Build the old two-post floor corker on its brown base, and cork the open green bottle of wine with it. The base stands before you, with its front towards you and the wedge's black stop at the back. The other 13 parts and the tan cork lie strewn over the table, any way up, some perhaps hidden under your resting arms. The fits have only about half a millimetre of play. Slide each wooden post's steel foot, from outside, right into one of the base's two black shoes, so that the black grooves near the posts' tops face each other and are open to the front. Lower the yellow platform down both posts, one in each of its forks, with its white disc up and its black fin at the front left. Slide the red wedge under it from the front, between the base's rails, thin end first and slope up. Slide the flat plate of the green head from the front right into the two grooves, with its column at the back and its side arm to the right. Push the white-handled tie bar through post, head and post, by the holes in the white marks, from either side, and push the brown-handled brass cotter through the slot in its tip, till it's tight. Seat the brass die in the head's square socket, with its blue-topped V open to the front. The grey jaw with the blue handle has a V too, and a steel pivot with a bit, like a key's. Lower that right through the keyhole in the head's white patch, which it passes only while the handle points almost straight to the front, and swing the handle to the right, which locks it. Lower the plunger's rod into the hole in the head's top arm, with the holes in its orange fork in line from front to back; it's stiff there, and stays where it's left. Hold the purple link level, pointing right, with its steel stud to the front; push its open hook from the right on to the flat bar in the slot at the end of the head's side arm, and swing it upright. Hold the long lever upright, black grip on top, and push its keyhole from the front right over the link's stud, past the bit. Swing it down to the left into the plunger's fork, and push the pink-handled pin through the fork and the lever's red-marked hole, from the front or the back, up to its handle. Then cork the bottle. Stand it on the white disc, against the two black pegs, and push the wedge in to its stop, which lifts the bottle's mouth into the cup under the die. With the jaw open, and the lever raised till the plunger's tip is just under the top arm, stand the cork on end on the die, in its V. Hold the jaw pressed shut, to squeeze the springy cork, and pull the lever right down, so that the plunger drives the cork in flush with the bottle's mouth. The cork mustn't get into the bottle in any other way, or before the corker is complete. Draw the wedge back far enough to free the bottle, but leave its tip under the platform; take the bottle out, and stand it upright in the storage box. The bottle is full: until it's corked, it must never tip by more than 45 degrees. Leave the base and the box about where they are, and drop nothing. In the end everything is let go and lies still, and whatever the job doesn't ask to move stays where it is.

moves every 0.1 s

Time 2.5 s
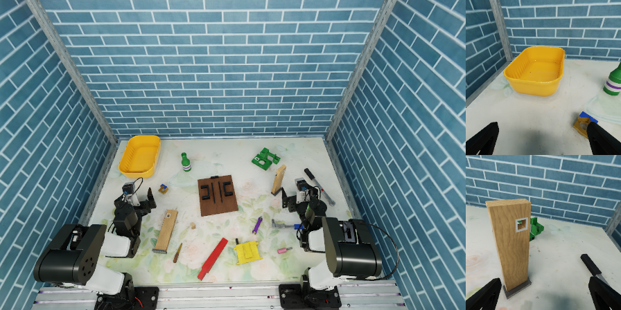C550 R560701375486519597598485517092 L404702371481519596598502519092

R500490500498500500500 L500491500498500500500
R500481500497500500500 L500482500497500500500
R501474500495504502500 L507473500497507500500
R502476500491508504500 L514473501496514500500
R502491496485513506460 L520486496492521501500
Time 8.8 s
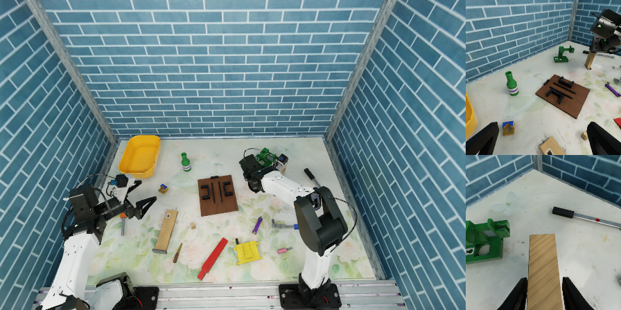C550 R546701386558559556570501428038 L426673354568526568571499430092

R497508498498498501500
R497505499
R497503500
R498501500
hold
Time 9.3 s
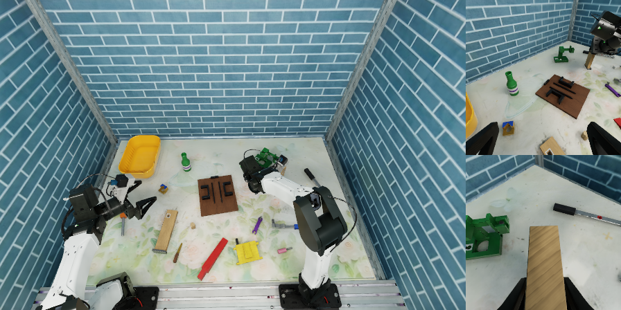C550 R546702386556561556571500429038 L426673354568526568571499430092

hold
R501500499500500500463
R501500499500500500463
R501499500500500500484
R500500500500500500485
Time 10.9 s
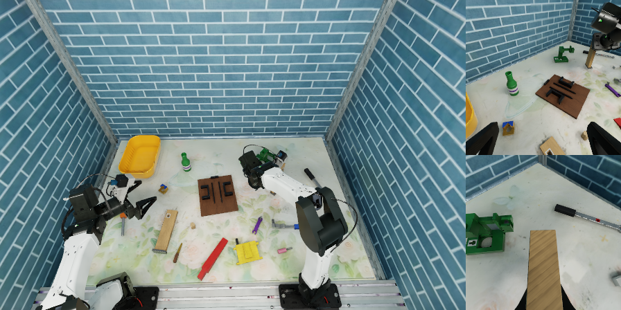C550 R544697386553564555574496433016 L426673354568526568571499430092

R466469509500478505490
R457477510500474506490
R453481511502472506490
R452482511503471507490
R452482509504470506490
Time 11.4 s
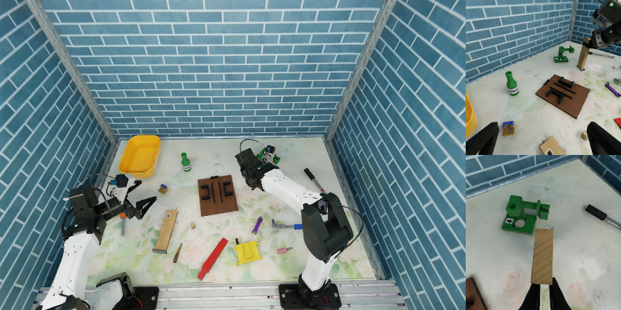C550 R531694387532569565591497458011 L426673354568526568571499430092

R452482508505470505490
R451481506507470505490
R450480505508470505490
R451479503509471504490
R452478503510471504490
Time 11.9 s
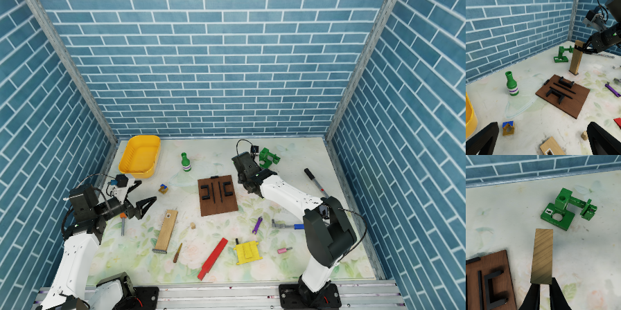C550 R517694387508569572600498491011 L426673354568526568571499430092

R456478501510474504490
R459478500511477505490
R465485500510482505490
R470490500509487505490
R476492501508491505490
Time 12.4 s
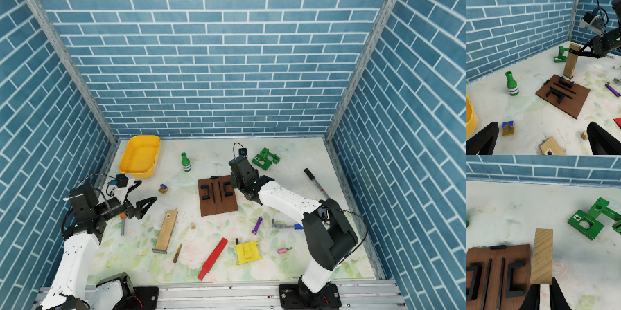C550 R507694386491564576599498513011 L426673354568526568571499430092

R481496501506493505490
R485500500504495504490
R487502500503496504490
R488505499502497503490
R489508499501497502490
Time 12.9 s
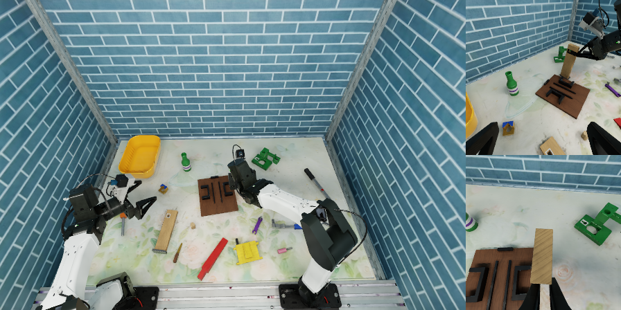C550 R504694386487561578599499516011 L426673354568526568571499430092

R490511498
R490513498
R491513498
R492512497498498501490
R494512497497499501490
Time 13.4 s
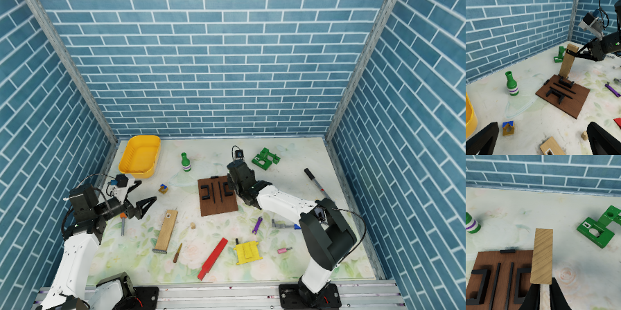C550 R503694387486559580599500517011 L426673354568526568571499430092

R494512496497499501490
R494512496497499501490
R494512496497498501490
R495512496497499501490
R496512496496499501490
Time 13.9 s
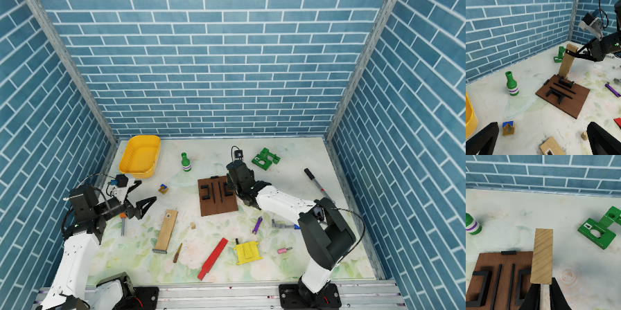C550 R502694387486558580599500517011 L426673354568526568571499430092

R498511495496499500490
R498511496496499500490
R498511496496499500490
R498511495496499500490
R498511496496499500490
R498511496496499500490
R498511495496498500490
R498511495496498500490
R498511495496498500490
R498512496493498499490
R499513497490498497490
R498511499488498497490
R499509500487498497490
R500508501487498498490
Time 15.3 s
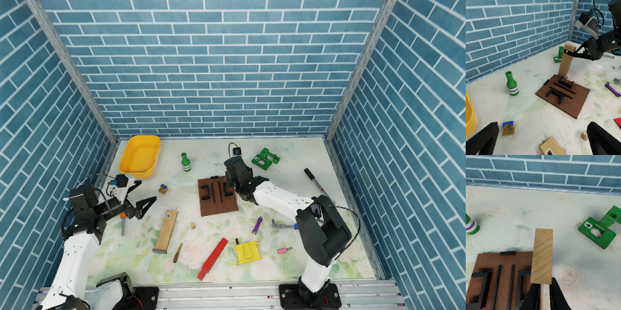C550 R501694389488562578599499516011 L426673354568526568571499430092

R500507501488497498490
R499503503490497499490
R498500505491498499490
R498500503493498499490
R499500500495498500490
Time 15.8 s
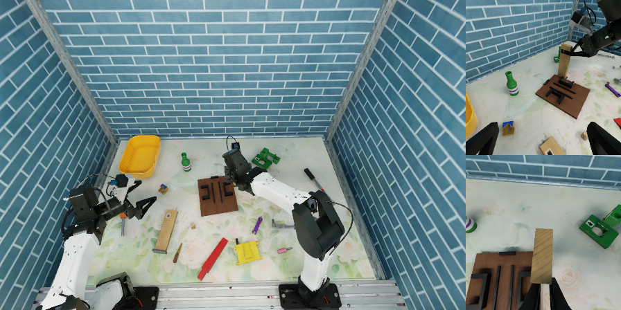C550 R501694392489568573599499516011 L426673354568526568571499430092

R500500498496498501490
R500500498497498501490
R500501498497498501490
R500500498497498501490
R500500498497498501490
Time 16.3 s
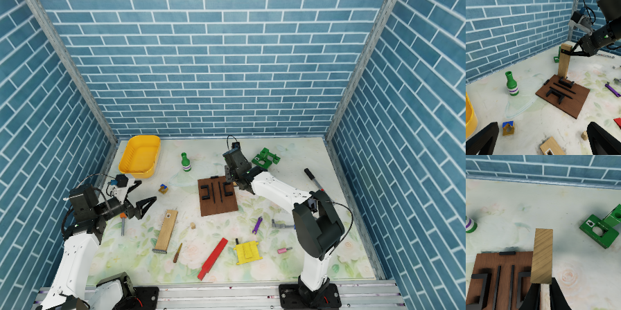C550 R501694392488569572599500516011 L426673354568526568571499430092

R499501497497498500490
R498501497
R498500497
R498500497
R498500497
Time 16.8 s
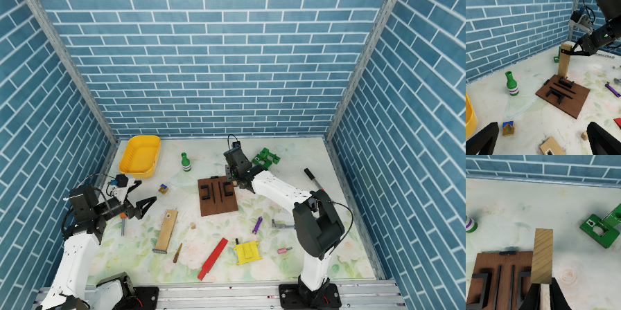C550 R501694392488569571599500516011 L426673354568526568571499430092

R498500498
R498500498500499500528
R498500498500499500528
R500499500501500499521
R504487511507504500500
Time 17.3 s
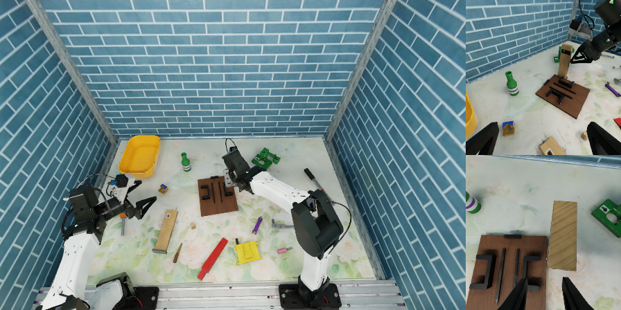C550 R499699387484576563597502523037 L426673354568526568571499430092

R506482515510505501500
R506482515510505501500
R506483514509505501500
R505486510507504500500
R504489506505503500500
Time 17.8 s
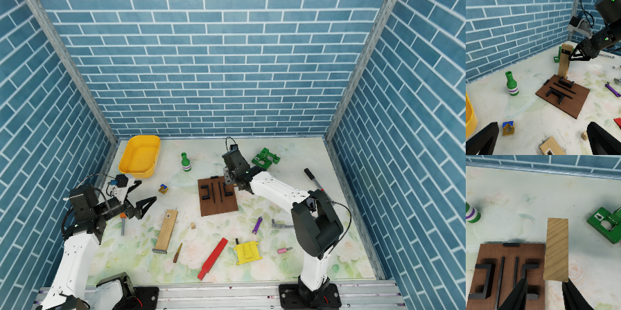C550 R499696390486572568598500520037 L426673354568526568571499430092

R503492503503502500500
R501494501
R501495500
R500496499
R500496499
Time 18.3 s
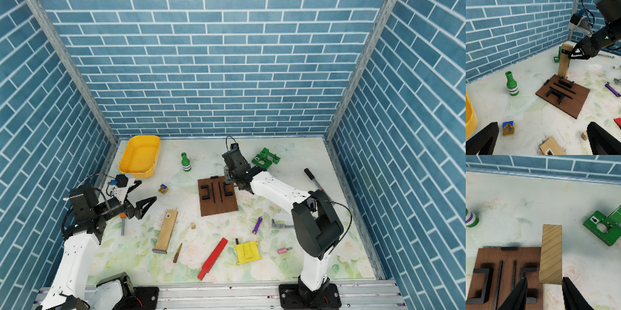C550 R500695390487571570598500518037 L426673354568526568571499430092

R500498499
hold
hold
hold
R499507506505504501500
R499511511509507502500
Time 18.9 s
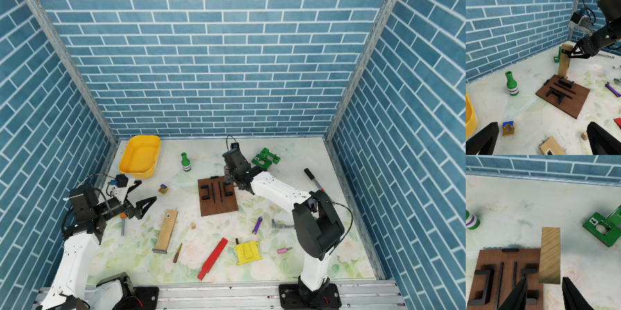C550 R500695391488569571599500517037 L426673354568526568571499430092

R499513513510508502500
R499512515508506501500
R497513515505504501500
R497517513
R499520511
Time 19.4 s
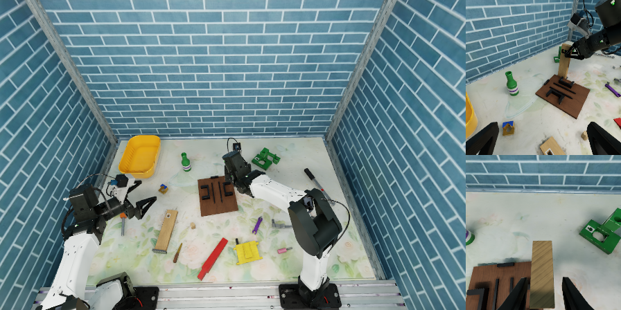C550 R501696395490562578599502511037 L426673354568526568571499430092

R499519509
R499517509
R500518510498501498500
R499517509
R498515508
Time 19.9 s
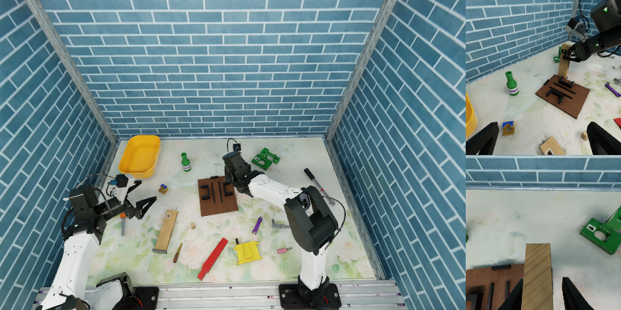C550 R501699397491563577599501510037 L426673354568526568571499430092

R497510506
R497508505
R497508505
R497509505
R498508504
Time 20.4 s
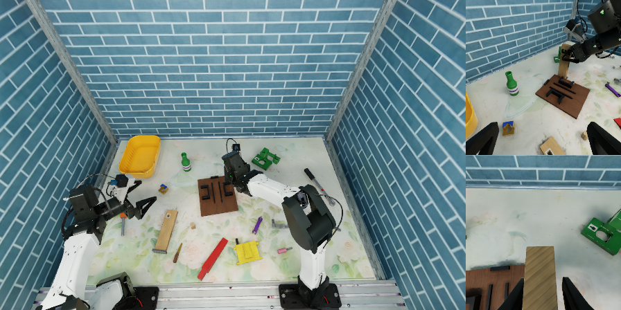C550 R501701398492564577599501510037 L426673354568526568571499430092

R499505503
hold
R499498502
R500498501
hold
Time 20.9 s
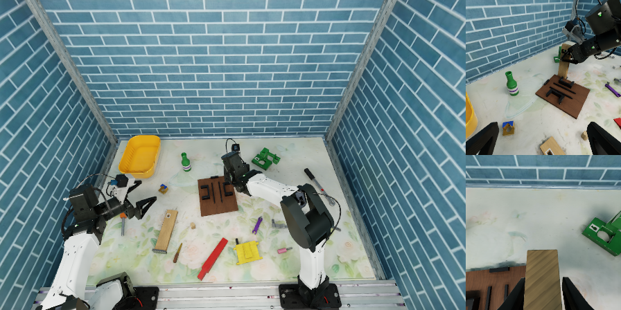C550 R500701398492564577599501510037 L426673354568526568571499430092

hold
R500501499500500500463
R500501499500500500462
R500501499500500500483
R500501499500500500485
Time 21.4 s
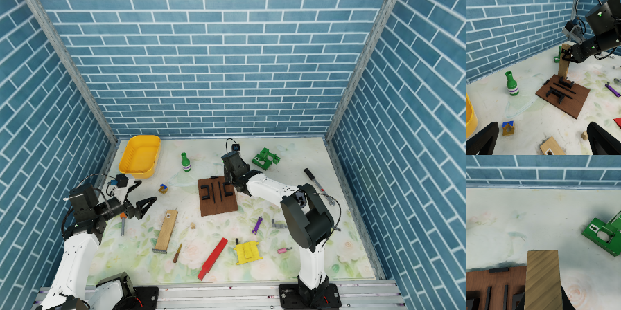C550 R500701399492563577600501510016 L426673354568526568571499430092

R500501499500500500485
R500501499500500500485
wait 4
R502495499
R504490499499500499490
R507481497499499499490
R509471495498498499490
R508462484499495500490
R504453474501492502490
R497461472504492504490
